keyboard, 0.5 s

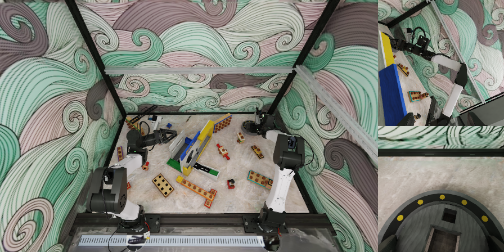R 448 826 703, -5 62 78, 100 3 4, 90. L -78 590 452, 97 -8 25, 4 -88 -47, 53. Camera 876, -1 76 65, 100 1 0

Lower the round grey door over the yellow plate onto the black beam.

R> d1 r29 s5 i4 l1 x41
